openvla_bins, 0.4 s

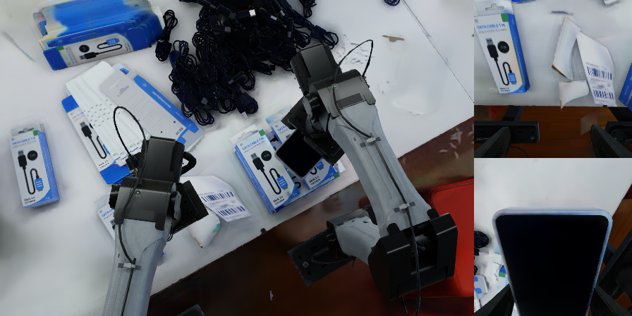R 146 -38 965, 1 21 98, 73 66 -15, 75. L -119 110 917, 0 22 98, 86 -49 11, 81. Camera 1078, 0 -20 -98

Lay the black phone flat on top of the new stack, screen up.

107 145 142 126 134 150 197 128 128 128 128 128 128 226
